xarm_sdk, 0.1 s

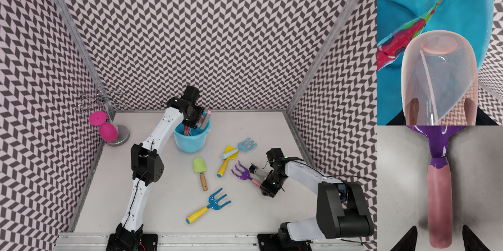R 218 -295 18, -1 0 -100, 74 -67 -1, 58. L 503 31 196, 44 -35 -83, 74 -39 55, 58. Camera -106 69 884, 64 1 -77, 0 -100 -1
right.set_servo_cartesian([217.8, -294.9, 18.0, -179.6, 0.1, 48.0])
right.set_gripper_position(526)
left.set_servo_cartesian([503.4, 30.7, 196.0, 146.4, 4.9, 58.9])
left.set_gripper_position(532)

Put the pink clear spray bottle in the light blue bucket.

right.set_servo_cartesian([215.0, -295.8, 14.0, -179.5, 0.2, 48.4])
right.set_gripper_position(527)
left.set_servo_cartesian([504.7, 27.6, 179.4, 148.6, 8.0, 60.0])
left.set_gripper_position(182)
